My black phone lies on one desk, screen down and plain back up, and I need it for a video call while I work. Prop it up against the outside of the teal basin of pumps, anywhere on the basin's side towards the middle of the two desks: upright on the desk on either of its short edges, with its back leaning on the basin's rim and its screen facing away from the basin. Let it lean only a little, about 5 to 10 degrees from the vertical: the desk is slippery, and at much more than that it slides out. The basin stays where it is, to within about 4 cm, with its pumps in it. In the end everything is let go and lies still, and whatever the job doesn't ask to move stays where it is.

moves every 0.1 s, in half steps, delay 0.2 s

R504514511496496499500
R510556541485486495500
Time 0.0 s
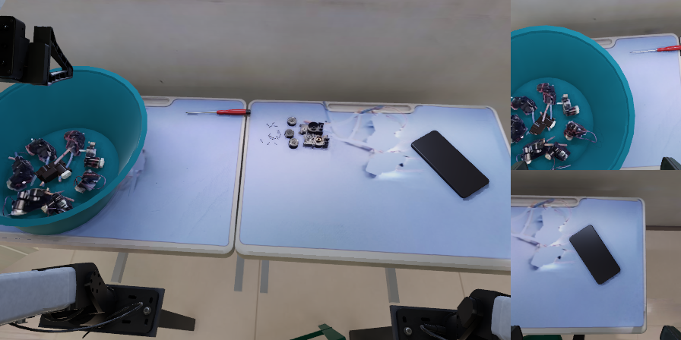C562 R599577320505589546600499491093 L422577336506587550599500490092

R519618575469470490500
R524684595456454487500
R513732586446438487500
R503748558444430486500
R493736525447428489500
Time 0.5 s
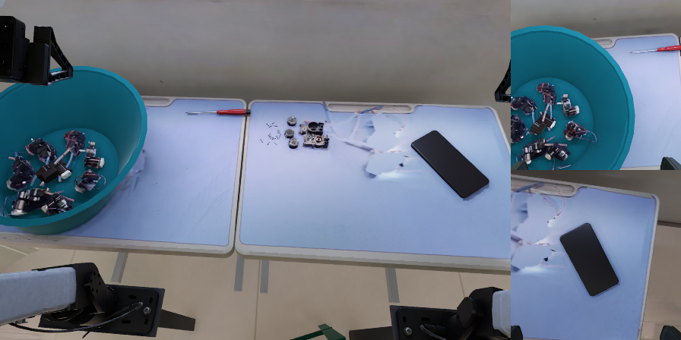C562 R603599333501595531600497505093 L422577336506587550599500490092

R490696500456436493500
R492628490473450494500
R495558493487468495500
R498514502497482495500
R496500507501490496500
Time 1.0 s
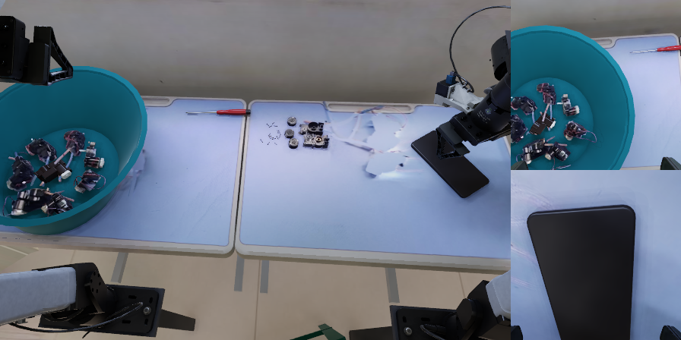C562 R603641337498600498591503541093 L422577336506587550599500490092

R496500507502492498500
R496500507502494498500
R497500505
R497502504
hold
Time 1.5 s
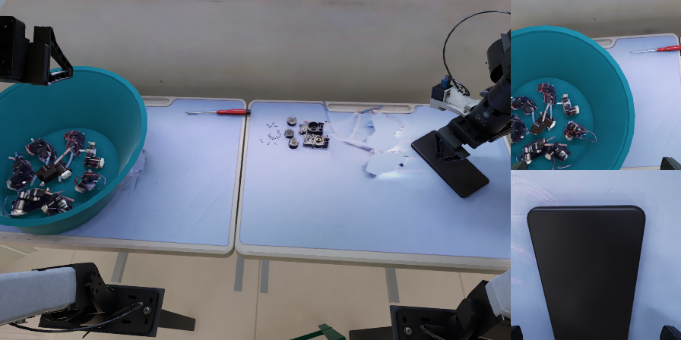C562 R603642337499600498589502546093 L422577336506587550599500490092

hold
hold
hold
R498514498
R496526497
R497524493
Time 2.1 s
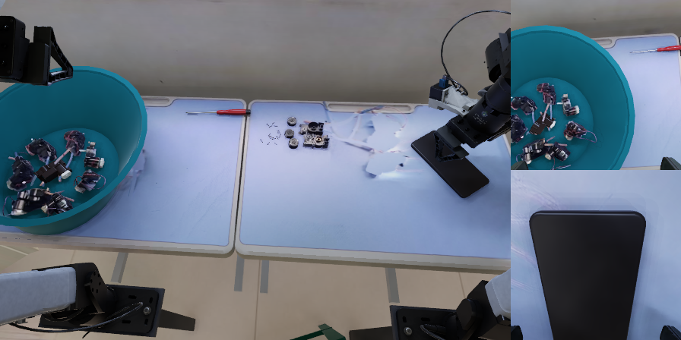C562 R603642338500600499588501547093 L422577336506587550599500490092

R497526493
R499524496
R499524496
R499518496
R499518496
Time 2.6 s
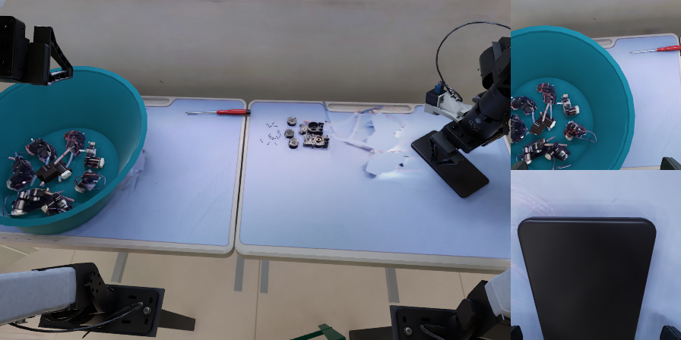C562 R602646338500600499588501547093 L422577336506587550599500490092

R498518498
R499522496
R499518496496500501500
R499512496
R499506496
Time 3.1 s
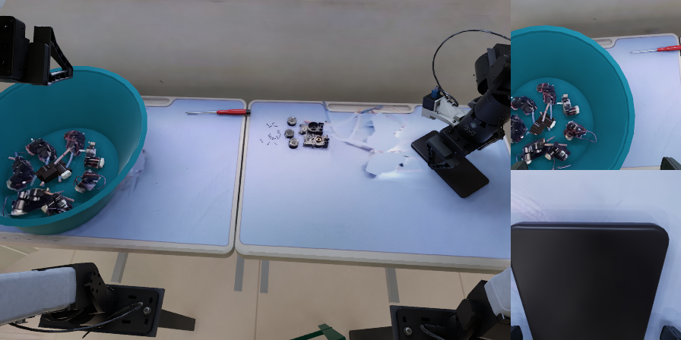C562 R602649338500600499588500548093 L422577336506587550599500490092

R500502498
hold
hold
R500500498500500500460
R500500498500500500460
R498482500500500500460 L523502497505506503460
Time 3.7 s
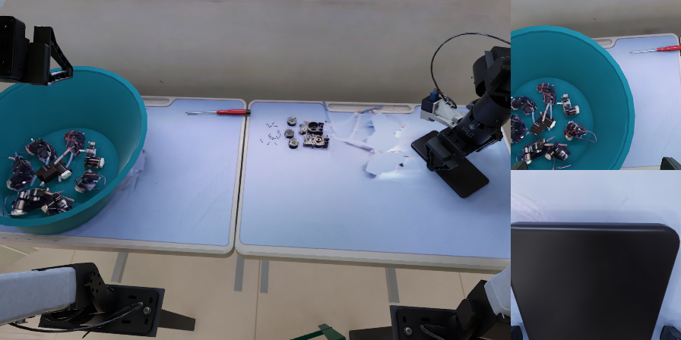C562 R602651337499600498588501548085 L422577336506587550599500490092

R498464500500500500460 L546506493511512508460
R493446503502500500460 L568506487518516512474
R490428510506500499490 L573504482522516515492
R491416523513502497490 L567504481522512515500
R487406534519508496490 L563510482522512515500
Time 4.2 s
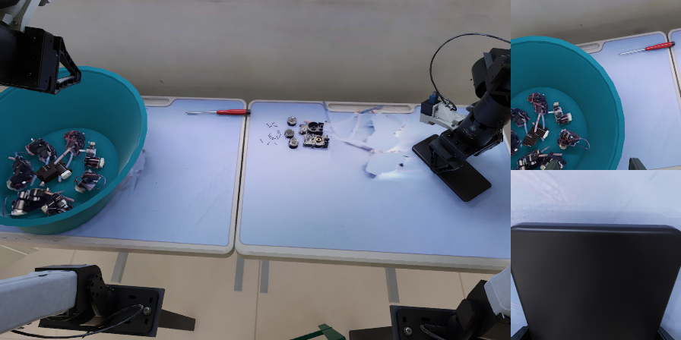C562 R601650334498600491588506548077 L431579336508584554598504479047

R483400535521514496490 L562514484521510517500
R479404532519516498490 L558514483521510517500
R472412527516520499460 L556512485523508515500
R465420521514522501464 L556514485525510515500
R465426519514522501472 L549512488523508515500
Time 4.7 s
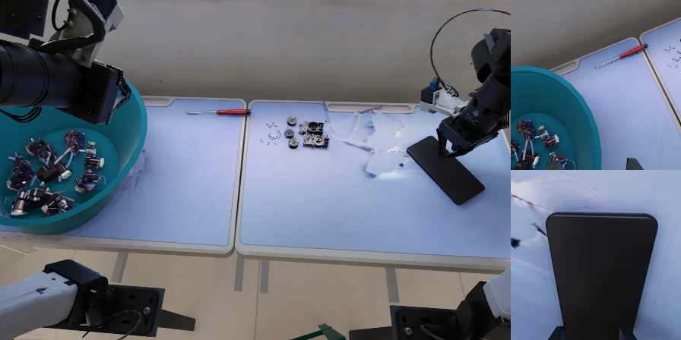C562 R597639334498600491589506546032 L449582332511577563591517463045

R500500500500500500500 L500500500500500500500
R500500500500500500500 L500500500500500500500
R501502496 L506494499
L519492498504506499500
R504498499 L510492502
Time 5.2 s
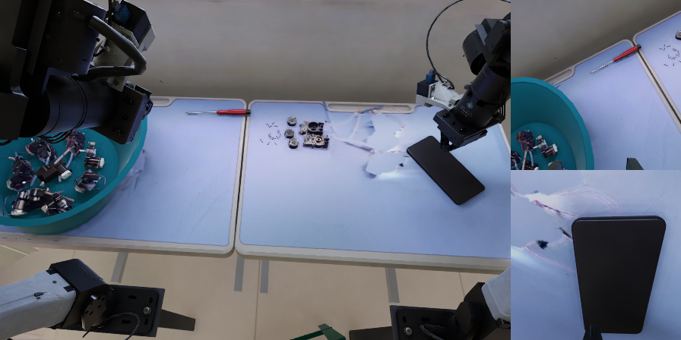C562 R593635334499599490590506542000 L455585330510574566588525459045

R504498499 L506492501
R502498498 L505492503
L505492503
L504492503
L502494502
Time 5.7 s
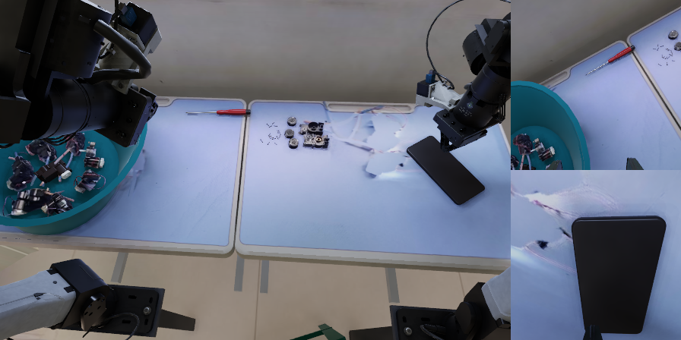C562 R593635334499599490590506542000 L457585329512574566587525457045

L500494502
L500494502
L500496502
L500496500
R511500498502500500540 L500496500
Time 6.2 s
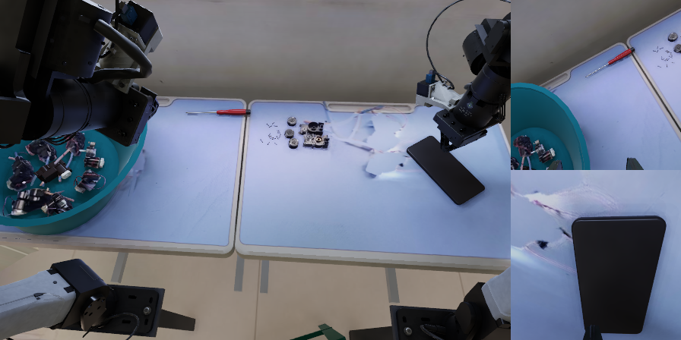C562 R593635334499599490590506542000 L457585330512573567587525457045

R519502496502500500540
R528506493504498499540
R531508496506496499540
R527510499511492498540
R522512502513492498523
R514512503513492498508
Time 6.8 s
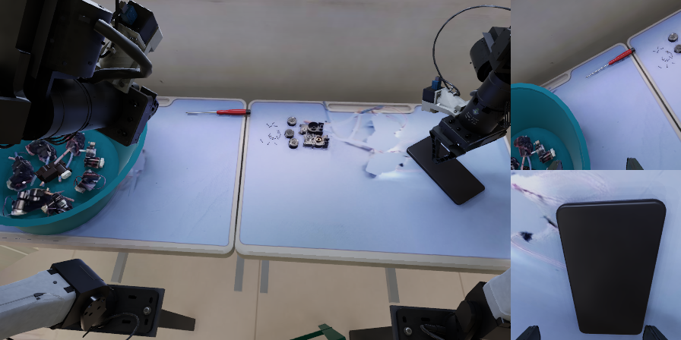C562 R596638332498599489591507541077 L457585330512573567587525457045

R509510504513492498500
R507510504513492498500
R507510506513492498500
R507508506511492498500
R505508507509494498500
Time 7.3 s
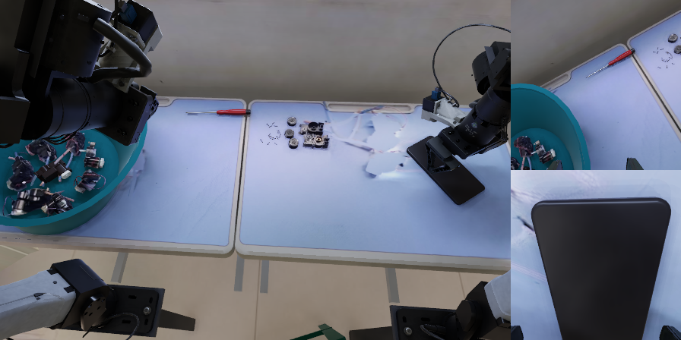C562 R598645331499600493590504543092 L457584330512573567587525457045

R505508507509494498500
R505508507509496498500
R503502505506496499500
R505502507
R504504509504496499500
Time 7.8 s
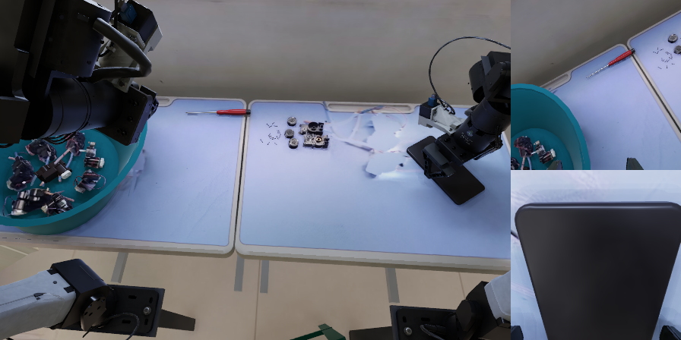C562 R598649331499600496589503545092 L457584330512573567587525457045

R505506507
R503510505
R504516503
R504514503
R504510501
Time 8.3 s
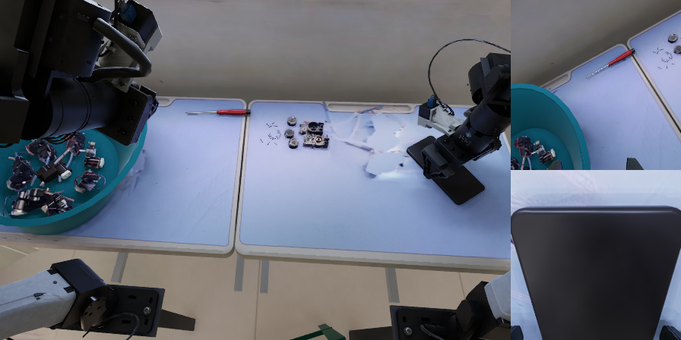C562 R599650332499600497589502545092 L457584330512573567587525457045

R504508503
R504508503
R504508503
R504508503
R504508501
R502506500
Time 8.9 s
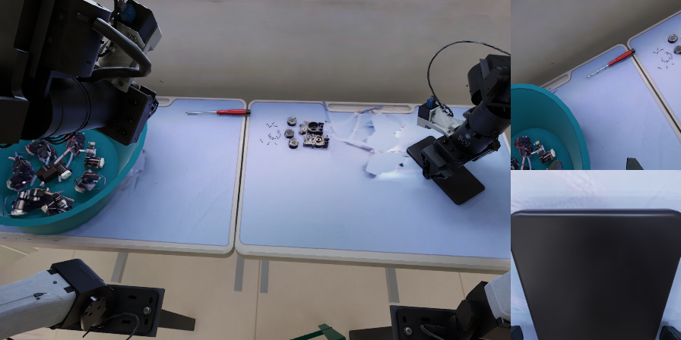C562 R599650332500600498589501546092 L457584330512573567587525457045

hold
hold
hold
hold
R500500500500502500460
R500500500500500500460
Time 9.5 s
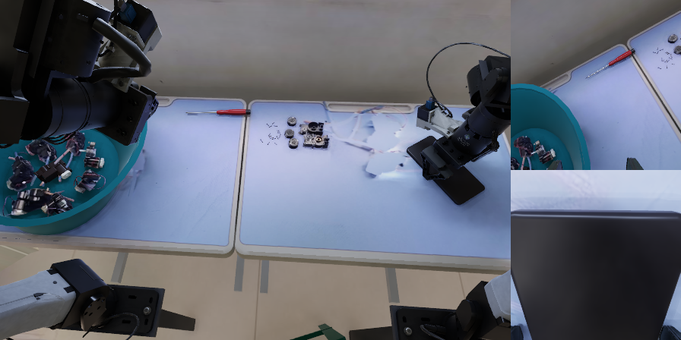C562 R599651332499600498588502547092 L457584330512573567587525457045

R500500500500500500460
R500500500500502500460
R500500500500502500460
hold
hold
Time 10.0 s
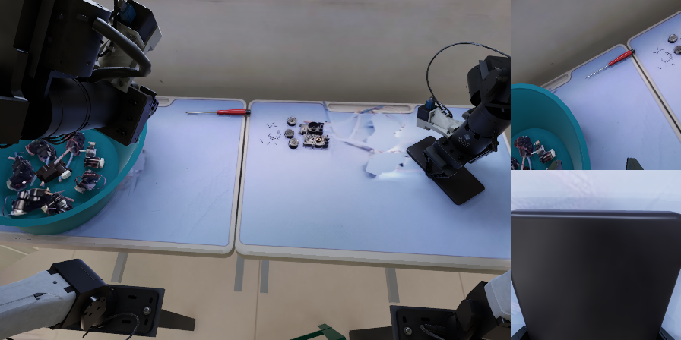C562 R599651332500600498588501547077 L457584330512573567587525457045

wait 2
R498472500 L523502499505506503500
R496446499 L544502495511512506500
R485420503 L563508492518518512500
R478396518511502498490 L567522491519518518500
R480392537519502496490 L551536492516512522500
R465388542523508499490 L549544492517512526500
R450394533518516500490 L553546490521516527500
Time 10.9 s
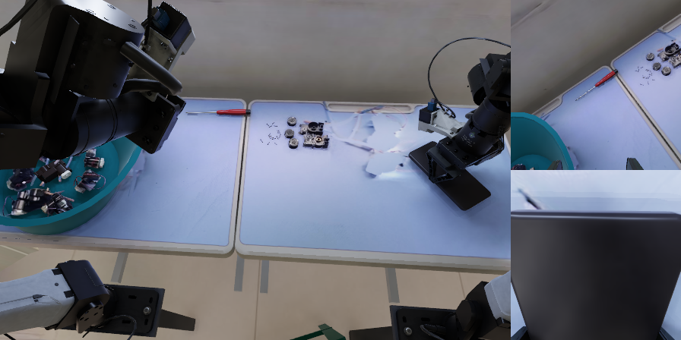C562 R597645328498599489589507545077 L470581327522565573580531449045

R454410527516518501490 L542544492517514526500
R443412529518524502490 L543550490520516531500
R432412525515530505490 L551552488526520534500
R440422523515524505490 L537550489520516533500
R432424525519528508490 L535556487521518537500
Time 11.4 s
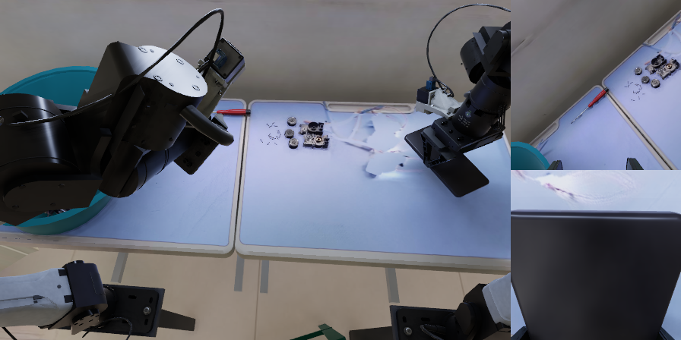C562 R589634329499599489593505537077 L483584325528554579572543445045

R425426519517532508490 L544554484528522534500
R409424516514536509490 L553564478531526539500
R405426517516538511490 L549572477532528545500
R409432516516540511490 L547572479533528548500
R412436513514542513490 L543572478535530548500
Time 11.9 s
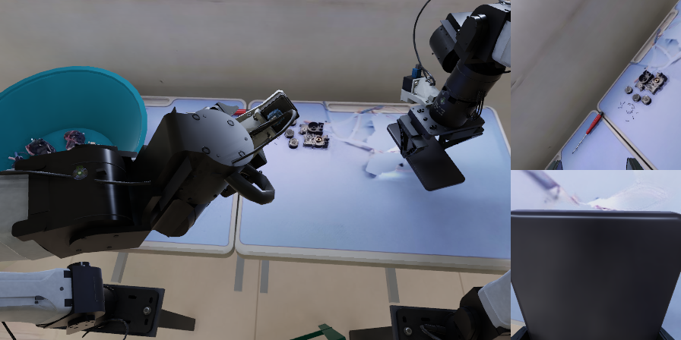C562 R576628330497599489598505521077 L497588321536542583559559445045

R416438511512542513490 L539574479537530548500
R418442512511542515490 L537576479537530550500
R420446510511542515490 L535578479536530552500
R423452507509542514490 L535580479536532552500
R425454509509540514490 L533578480537532550500
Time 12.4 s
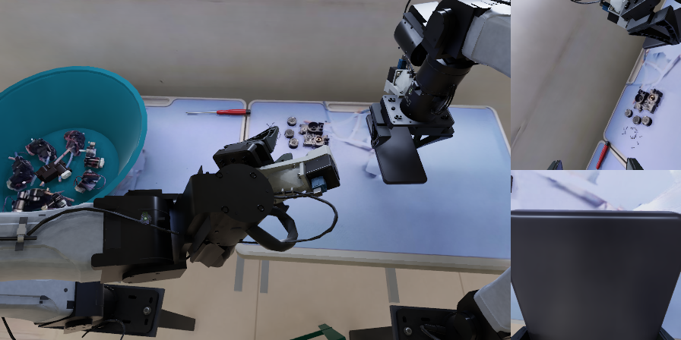C562 R561624330493599491600507498077 L509594316548527584540578452045

R429454510507540514490 L535580481537536550500
R432456513509534514490 L535580479537538550500
R436460512509530514490 L535582479536540552500
R440464512508520512490 L532580482537540550500
R445464511508512510490 L530574484535538548500
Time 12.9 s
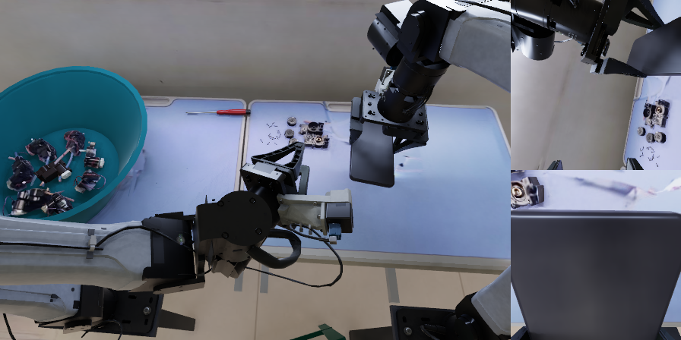C562 R550623329489599493597509476077 L518600314558516580519593468045

R454466513508506510490 L517566489527530540500
R465470511508502510490 L512560492525528538500
R475472511509502508490 L509556494522526531500
R477470512509500508490 L509558494522526531500
R477470512509498508490 L506558493517522528500
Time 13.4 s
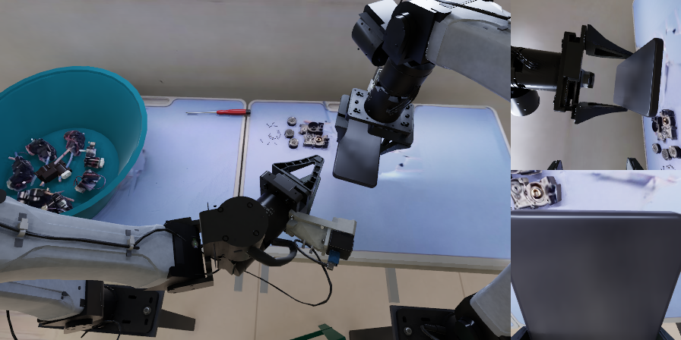C562 R545622329488599494594510469077 L524606312570511571500599484045

R477470512509498508490 L505554495513518525500
R480476508507498507490 L505552497512516523500
R489484504503498505490 L504552499512516523500
R496490501 L502548498508514520500
R498492500 L499542496505512515500
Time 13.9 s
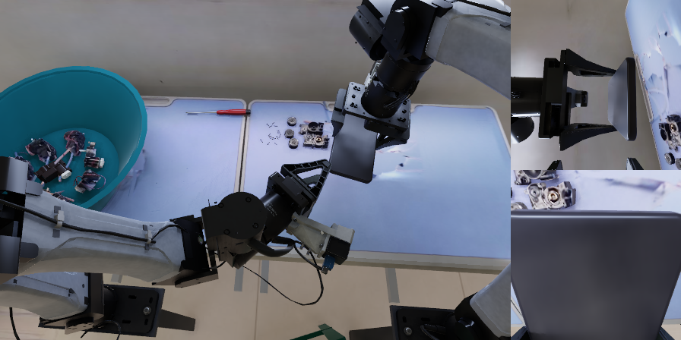C562 R543619330485599497594513469077 L527609312575511565490599495045

R500496498 L495536495503508513500
L493534494502506513500
L493536496502504513500
L491536496500504510500
L490532498500504510500
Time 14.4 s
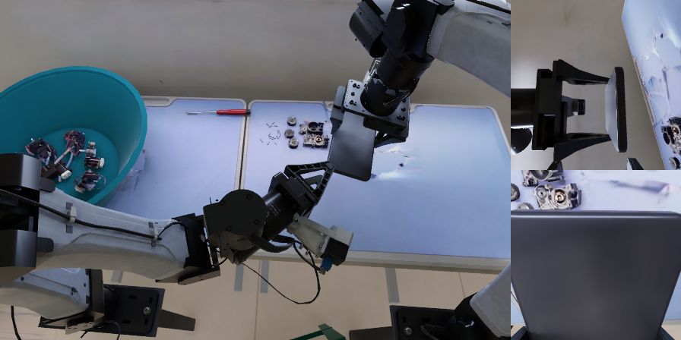C562 R542618331484599497594514469077 L528610312577511563487599498045

L494520499501502506500
L498506498
L500504498
hold
hold
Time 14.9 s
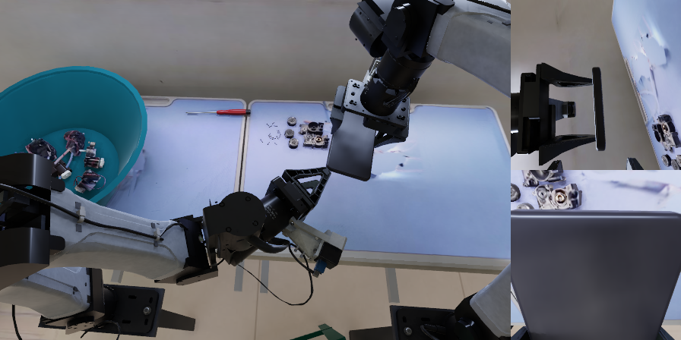C562 R542618331484599497594514469077 L527615312578515561482598499045

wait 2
L513502505
L526504511
L540502516
L549484522
L550478526502500492500
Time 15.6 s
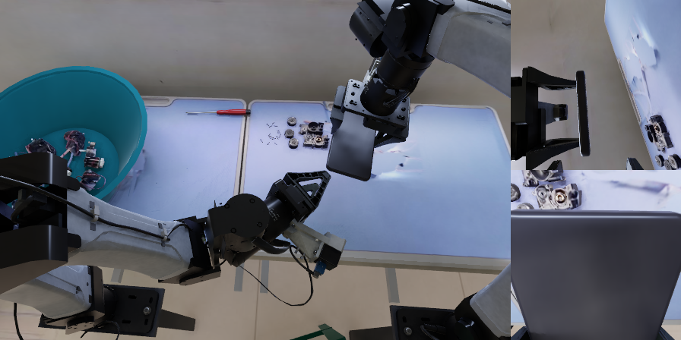C562 R542618331484599497594514469077 L527618312577517561480598498045

L544478525502500492500
L533478519501500494500
L529480516501500494500
L529480518
L529486520
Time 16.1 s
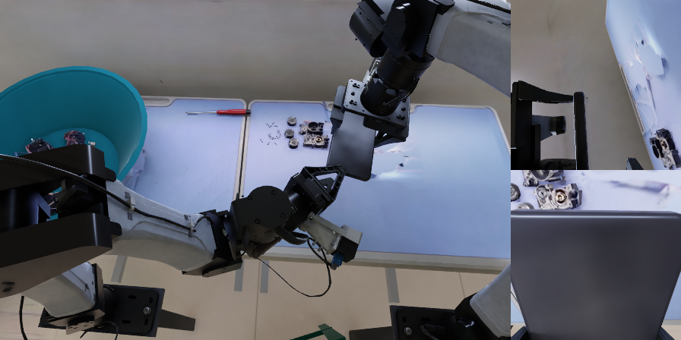C562 R542618331484599497594514470077 L534619315577517561480598498045

L523484517
L522484515
L523482517
L525484519
L521484517
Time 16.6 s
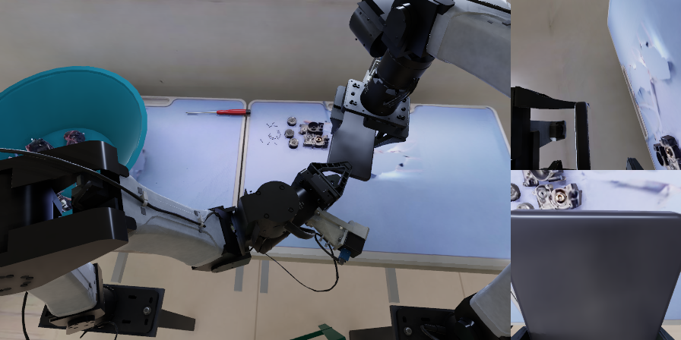C562 R542618331484599497594514470077 L537619317577516561481598498045

L516486511
L514484509
L514484509
L513484509
L513484509
L509486506
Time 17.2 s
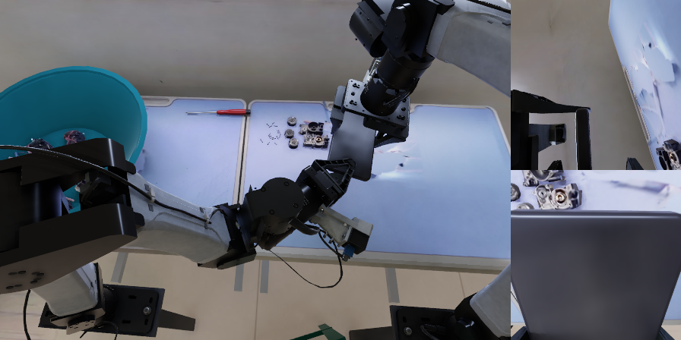C562 R542618331484599497594514470077 L539619318577516561481598498045

L505492505
L502496502
hold
hold
hold
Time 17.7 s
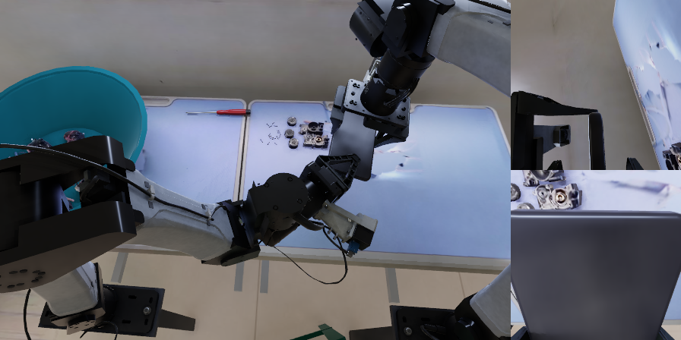C562 R542618331484599497594515470077 L540617319577515561482598498045

L500498500500502500460
L500500500500500500460
L500500500500500500478
L500498500500500498492
L500498500500500500492
L500498500500500500492
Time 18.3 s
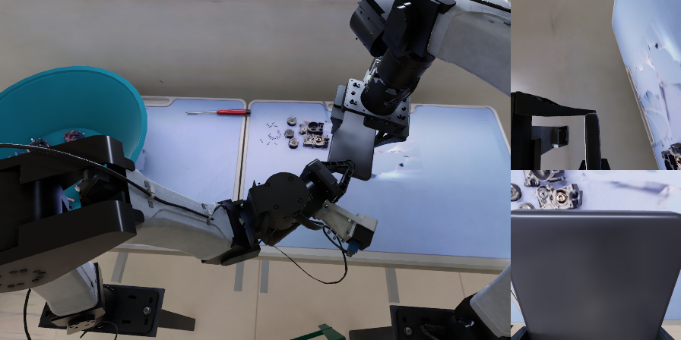C562 R542618331484599498594515470077 L540617319578515561482598498009

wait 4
R500502500500502500517
R500502500500502500517
R500502498500500500514
R500504498 L500490500
R500506498 L500490500
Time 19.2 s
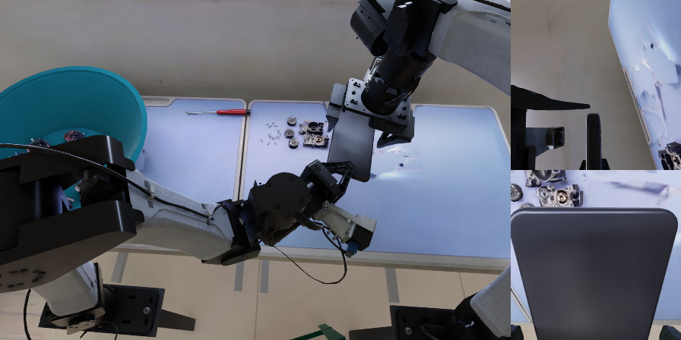C562 R542618331484599498594515470092 L540618319577517561481598497008

R500506498 L500492500
R505488497 L500492500
R507468497 L500492500
R509450504505500505500 L500496500
R512442513513498509500
R515442507517496516500 L490482500495496495493
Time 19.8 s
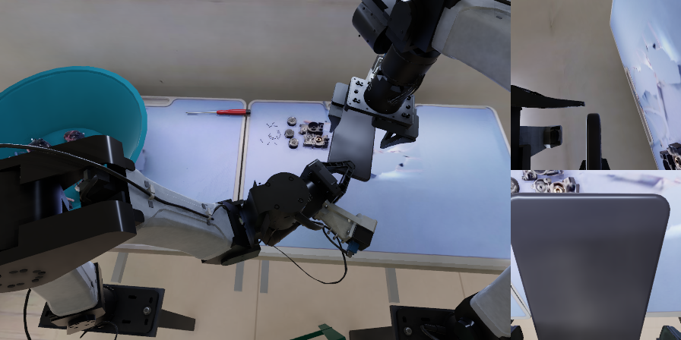C562 R543615330484599497594514470092 L540618319578516561481598498008

R519442508522492521500 L477470501489490492493
R520446504524490523500 L453454503478482485493
R518458504524488523500 L431440506472476476493
R513484497513490517500 L436452505476476479493
R511494494509490516500 L427468508472474478493
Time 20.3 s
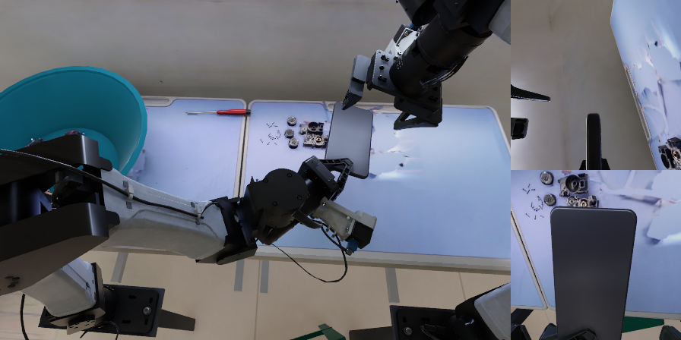C562 R546602331474596511592528475092 L538614319576518562484598492008

R511494496511488517500 L414486509467472481493
R511494496509490514500 L423492509471474484493
R511490496513490517500 L420482514472472478493
R513490497516488520500 L412486513468470477493
R511498496511490517500 L422496511473474482493
